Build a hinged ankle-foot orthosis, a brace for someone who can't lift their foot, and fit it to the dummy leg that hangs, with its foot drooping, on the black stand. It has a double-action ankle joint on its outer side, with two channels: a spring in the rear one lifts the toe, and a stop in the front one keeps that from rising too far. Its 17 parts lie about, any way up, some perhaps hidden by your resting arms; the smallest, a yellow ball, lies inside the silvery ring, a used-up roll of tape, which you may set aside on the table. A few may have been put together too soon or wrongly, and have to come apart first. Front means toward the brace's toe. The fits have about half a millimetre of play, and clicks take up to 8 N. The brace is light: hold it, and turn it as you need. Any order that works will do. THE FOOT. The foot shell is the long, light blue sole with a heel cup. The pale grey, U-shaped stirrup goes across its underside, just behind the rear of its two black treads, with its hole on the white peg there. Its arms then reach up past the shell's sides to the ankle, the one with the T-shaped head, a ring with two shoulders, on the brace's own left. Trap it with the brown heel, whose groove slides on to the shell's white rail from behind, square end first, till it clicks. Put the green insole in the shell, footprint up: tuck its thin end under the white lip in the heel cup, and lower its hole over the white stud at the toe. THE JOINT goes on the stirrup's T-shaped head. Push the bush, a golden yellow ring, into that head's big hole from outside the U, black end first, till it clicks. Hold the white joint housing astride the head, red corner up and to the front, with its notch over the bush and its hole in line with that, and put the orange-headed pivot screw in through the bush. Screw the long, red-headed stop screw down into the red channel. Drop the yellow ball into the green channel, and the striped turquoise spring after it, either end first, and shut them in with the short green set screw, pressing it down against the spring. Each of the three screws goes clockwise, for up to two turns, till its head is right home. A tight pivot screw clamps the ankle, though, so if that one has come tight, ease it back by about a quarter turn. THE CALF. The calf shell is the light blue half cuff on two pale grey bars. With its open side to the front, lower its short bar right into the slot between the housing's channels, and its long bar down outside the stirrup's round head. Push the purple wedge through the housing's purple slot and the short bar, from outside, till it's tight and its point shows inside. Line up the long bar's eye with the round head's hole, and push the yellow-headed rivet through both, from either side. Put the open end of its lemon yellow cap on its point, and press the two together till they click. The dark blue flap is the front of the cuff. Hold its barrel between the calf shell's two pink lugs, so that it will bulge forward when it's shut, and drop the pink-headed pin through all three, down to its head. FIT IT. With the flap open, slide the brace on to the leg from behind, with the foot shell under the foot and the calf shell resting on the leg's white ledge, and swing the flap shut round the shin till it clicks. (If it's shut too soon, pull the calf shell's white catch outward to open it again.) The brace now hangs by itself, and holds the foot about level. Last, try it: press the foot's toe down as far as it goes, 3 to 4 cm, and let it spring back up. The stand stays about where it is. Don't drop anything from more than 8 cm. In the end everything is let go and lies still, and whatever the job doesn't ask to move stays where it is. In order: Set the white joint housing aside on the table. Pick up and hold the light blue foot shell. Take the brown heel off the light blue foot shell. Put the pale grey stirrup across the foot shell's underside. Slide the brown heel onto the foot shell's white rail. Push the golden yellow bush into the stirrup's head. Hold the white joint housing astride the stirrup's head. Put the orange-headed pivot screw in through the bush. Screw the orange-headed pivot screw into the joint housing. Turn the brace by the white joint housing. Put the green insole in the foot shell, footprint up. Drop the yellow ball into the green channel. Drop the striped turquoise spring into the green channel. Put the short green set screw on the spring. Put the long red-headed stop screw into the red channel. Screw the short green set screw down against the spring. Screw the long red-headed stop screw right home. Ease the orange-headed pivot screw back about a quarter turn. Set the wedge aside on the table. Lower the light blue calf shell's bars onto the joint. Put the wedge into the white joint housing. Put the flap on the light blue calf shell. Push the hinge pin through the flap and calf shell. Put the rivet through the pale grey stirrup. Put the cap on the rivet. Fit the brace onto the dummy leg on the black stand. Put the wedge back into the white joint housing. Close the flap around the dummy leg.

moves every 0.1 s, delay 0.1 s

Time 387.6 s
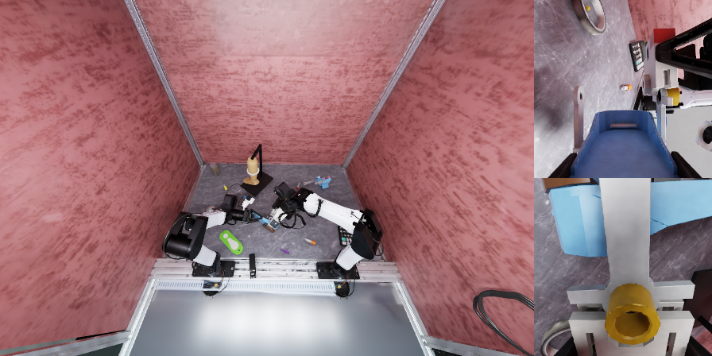C549 R517689349472593523421464550063 L494692341596528497526407472068

hold
R502500503501499498490
R503499506502498497490
R504498507502497497490
R505498508502498498490
R506497510502499498490
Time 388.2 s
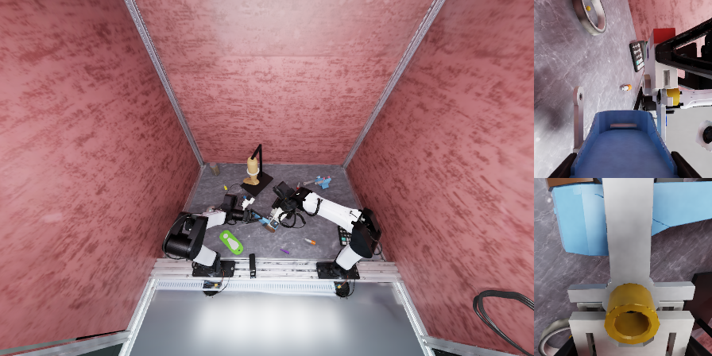C549 R516689349473594521419465547063 L494692341596528497526408472068

R507497512503500499490
R507498511503501498490
R506498509503501498490
R505498507503501499490
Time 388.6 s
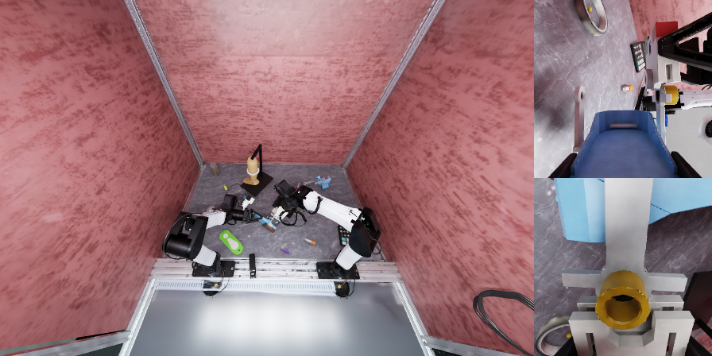C549 R517689351473594521419466547063 L494693341596528498527408472068

R504498507503501499490
R504498507503501499490
R504498507503502499490
R504498506503502499490
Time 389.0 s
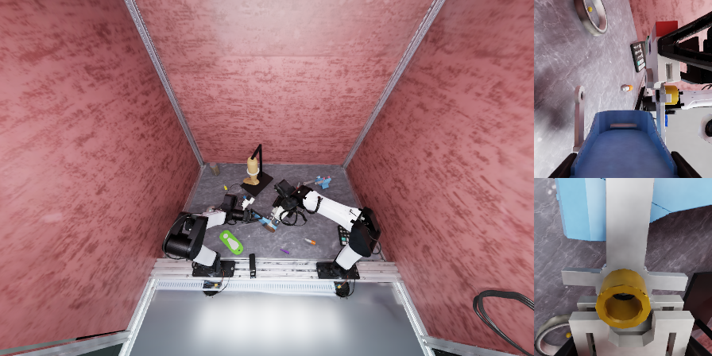C549 R517689351472594521418466547063 L494693341596528498527408472068

R503498506503501499490
R502498504
R501498503
R500499502
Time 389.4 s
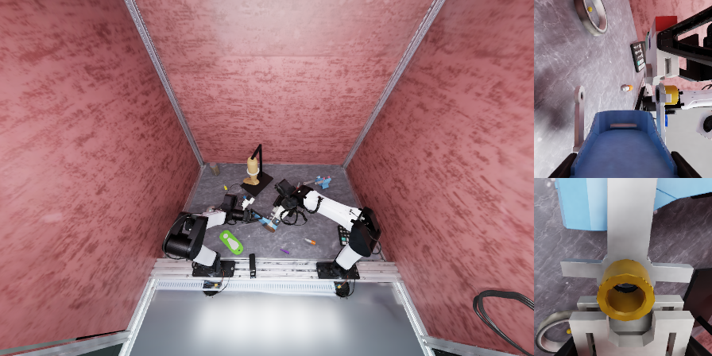C549 R518689352474594523418466547063 L494693341596528498527408472068

hold
hold
hold
hold
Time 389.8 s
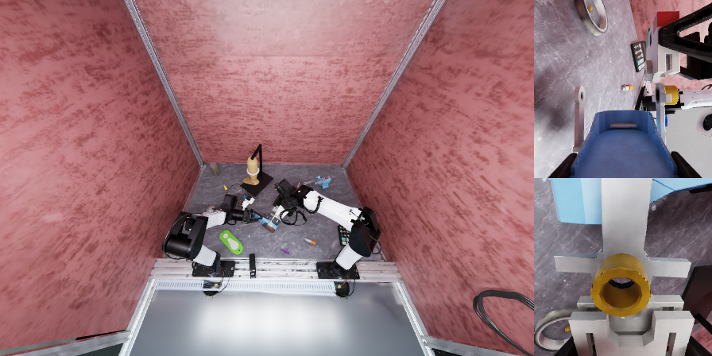C549 R518689353474594524418465546063 L494693341596528497527408473068

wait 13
R500503495499502501490
R499506490499504503490
R497503488499504503490
R494498489499503503490
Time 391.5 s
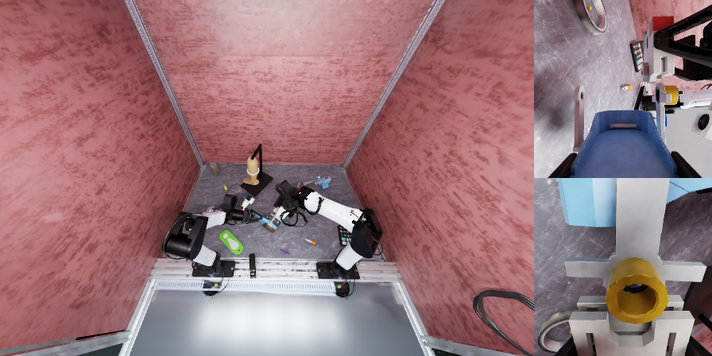C549 R520690351474594523420465548063 L494693341596528497526407473068

R490496490500502503490
R490498491
R493499493
R494500494
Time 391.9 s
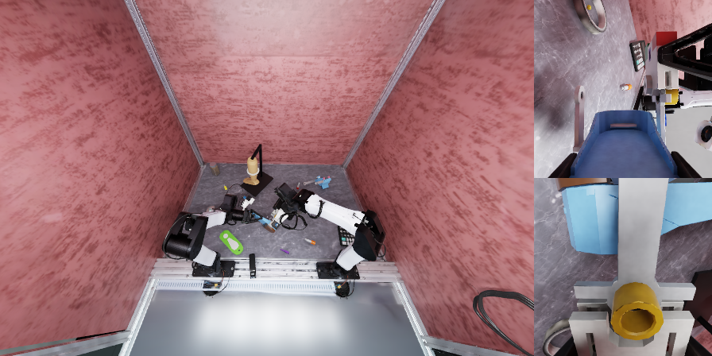C549 R517689348472593523420464548063 L494693341596528497526407473068

R495501494
R495501494
R494501493
R493501492
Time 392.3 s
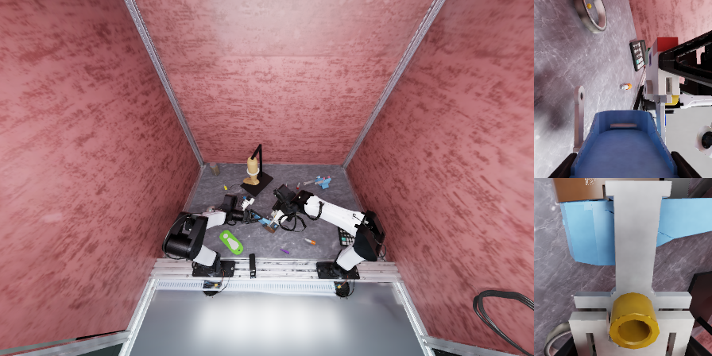C549 R516689347472593524421463549063 L494693340596528497526407473068

R493501491 L500499502
R495501494
R497501497
R498501498 L500499502
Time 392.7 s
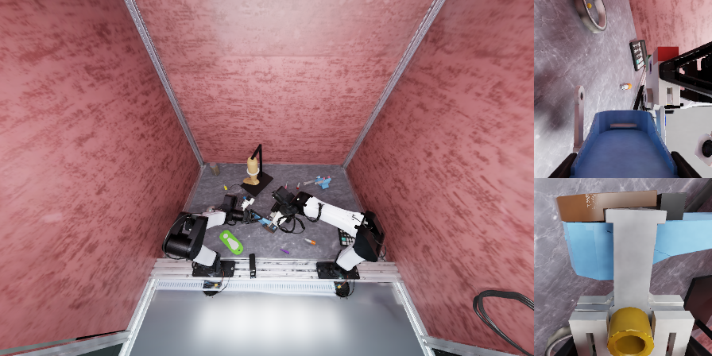C549 R515690345472593524421463549063 L494693340596528497526407474068

R498501498 L500499502
R498501498
R498501498
R498500498 L501499502
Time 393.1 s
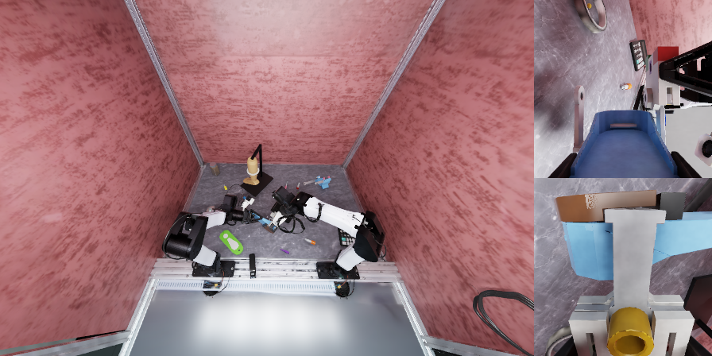C549 R515690345472593524421463549063 L493693340596528497526407474068

R498500499 L501499502
R498500499 L501499502
R498500499 L500499502
L501499502
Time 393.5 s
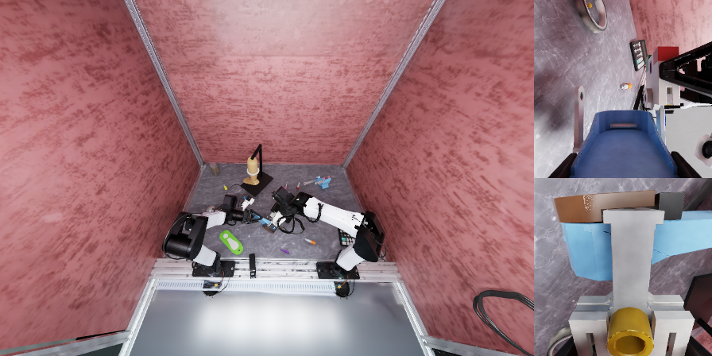C549 R515690345472593525421463550063 L493693340596528497526407474068

L501499502
L501499502
L500499502
L500499502
L501499502
L501499502
L500499502
L500499502
L500499502
hold
R500500501
R502501504499501500490
R502501503
R502501503
R502501502
R502501502
R502501502
R502501502
R502502501
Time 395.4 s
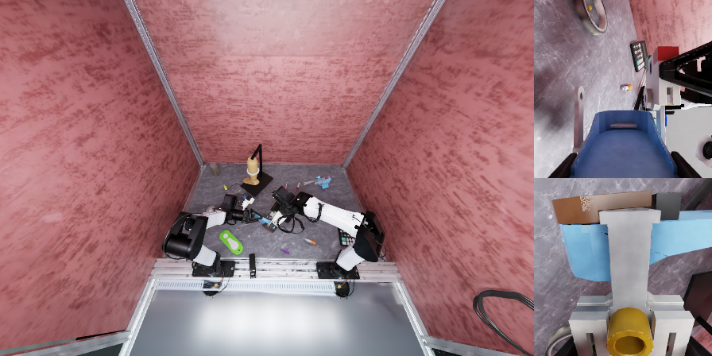C549 R515689346472593525422462550063 L494692341596528497526408473068

R501502500
R501502500 L500501498
R501502500 L500501498
R501502500 L500501498
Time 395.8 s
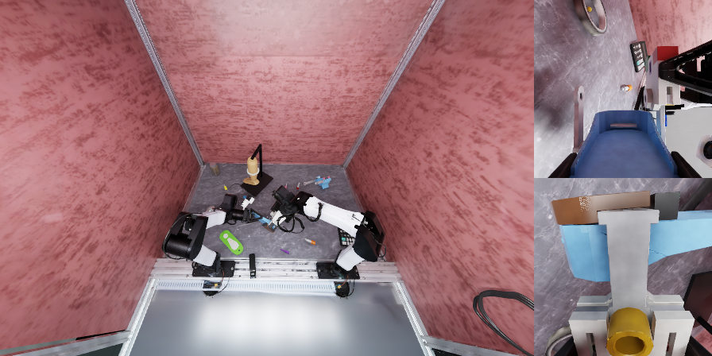C549 R515689346472593525422463551063 L494692341596528497526408473068

R501502499 L500501498
R502502500 L500501498
R501502499 L500501498
R501502499
R501502499 L500501498
R501502500 L500501498
R501502500 L500501498
R501502499
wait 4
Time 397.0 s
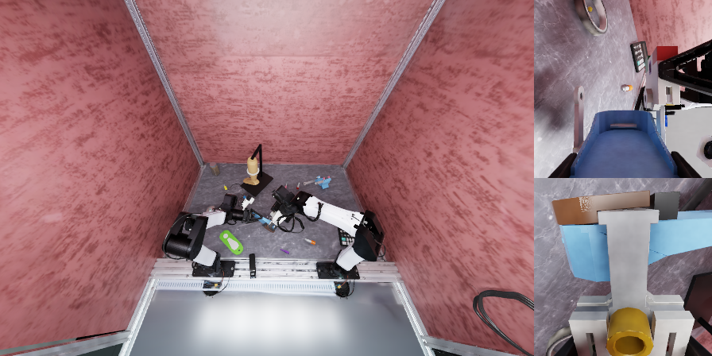C549 R515690346472593524422463551063 L494693341596528498527408473068

R501501500500500499514
R501501500500500499513
R501500500501500499512
R501498501 L500500498
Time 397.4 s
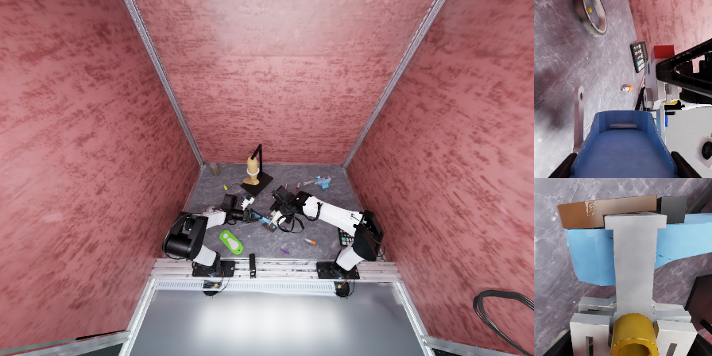C549 R515691345473594523422465551075 L494692341596528498526408472068

R500497502 L500501498
R501497503 L500501498
R501497503 L500501498
R501497503 L500501498
R503489500 L500501498
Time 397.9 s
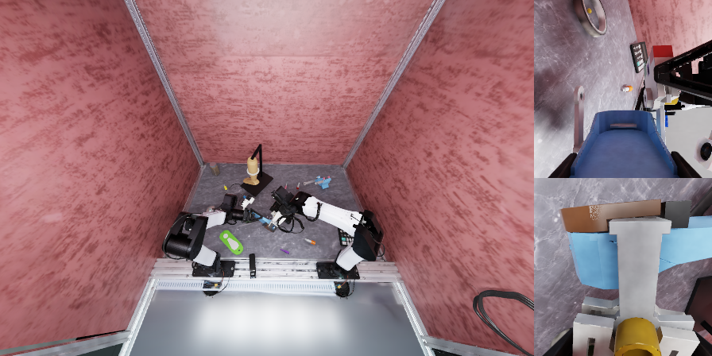C549 R515691345473594523421465551075 L494692341596528498526408472068

R504481496501499501500 L500501498
R506473493
R506467492
R503471494
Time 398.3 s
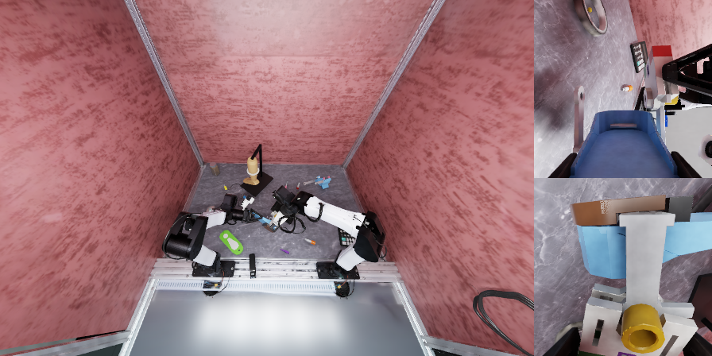C549 R517687344474594523421465551075 L494693341596528498527408472068

R501480496
R501489497
R500492499
R499491500
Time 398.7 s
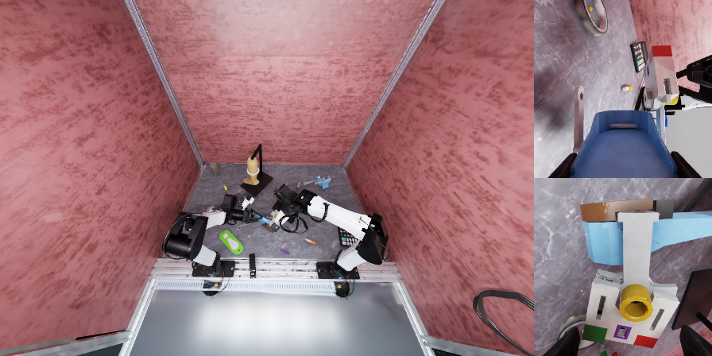C549 R518684343474594523421465551075 L494693341596528498527408473068

R498491500
R498492501
R498494500
R499496500
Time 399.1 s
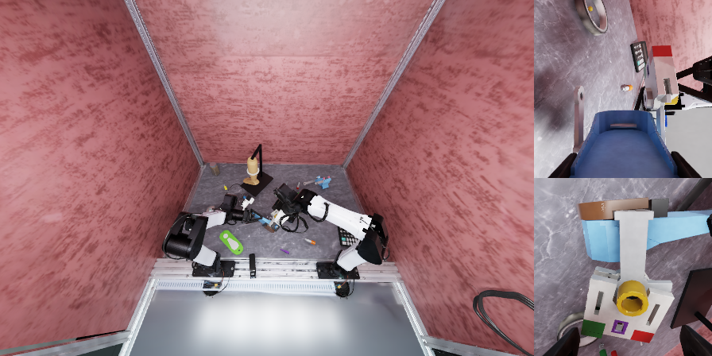C549 R517683343473593524421464550075 L494693341596528498527407473068

R500497500
R499498500
hold
hold
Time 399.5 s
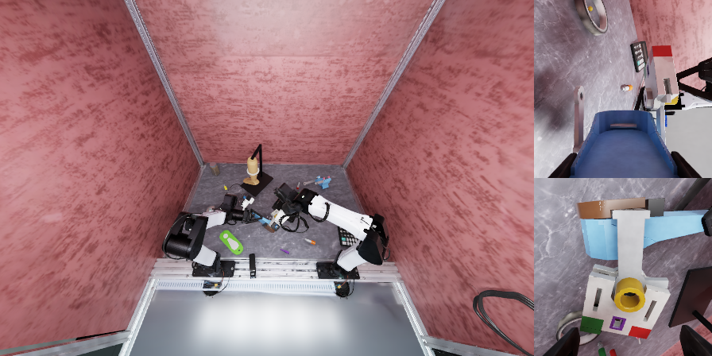C549 R517682343473593524421464550075 L494693341596528498527407473068

hold
hold
R514503499497507502464
R529506499495514503464
R542510497492519504480
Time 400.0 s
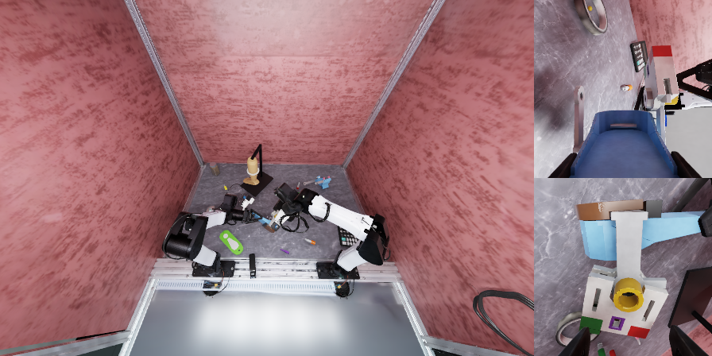C549 R519681342471593524423463552040 L494693341596528497526407473068

R549514496490523504500
R533515496491517502500
R531517492490517503500
R534520491488519503500
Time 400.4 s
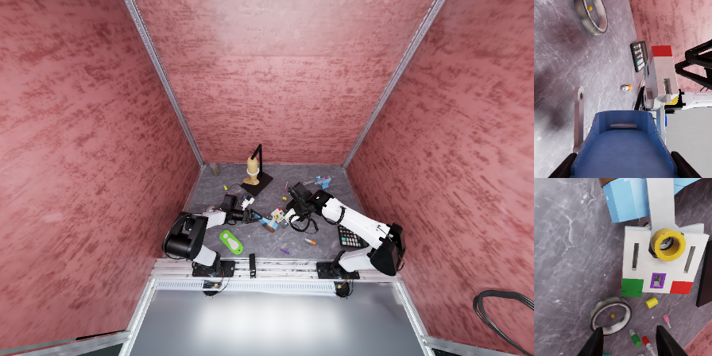C549 R531681342471593524436462567039 L494693341596528497526407473068

R542523487487523504500
R543521486487525505500
R539522482487524506500
R538524480486524506500
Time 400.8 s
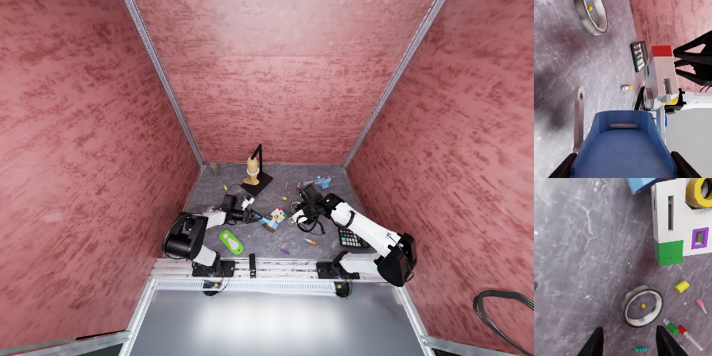C549 R544685339471593523456466583039 L494693341596528497526407473068

R535526478486524506500
R533527477485525506500
R529527475485525506500
R527528474485525507500
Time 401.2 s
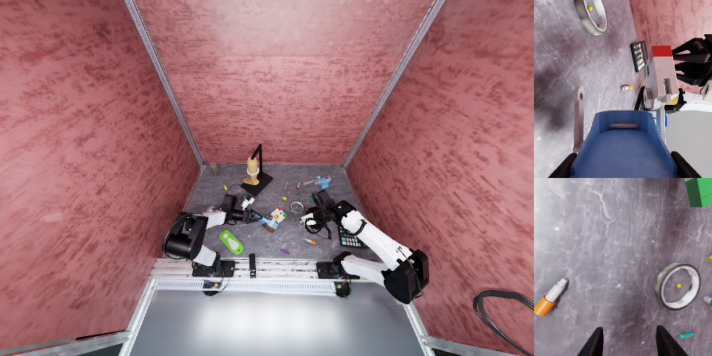C549 R555690334469593522480471594039 L494693341596528497526407473068

R525529473485524507500
R524529473485524507500
R521530472485524508500
R518531472485524508500
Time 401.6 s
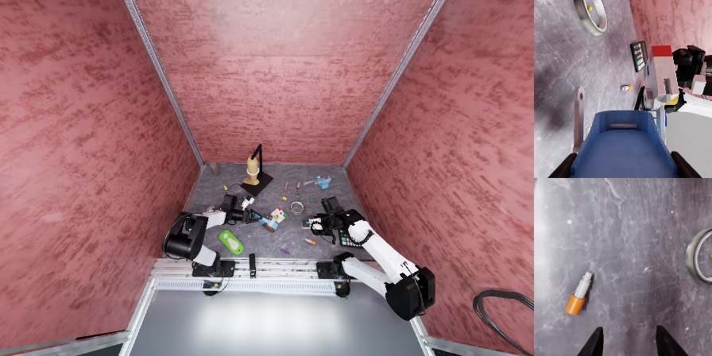C549 R563696327467592521505479598039 L494693341596528497526407473068

R511524478488517506500
R508523479488516506500
R507522481489515506500
R508525479488516506500
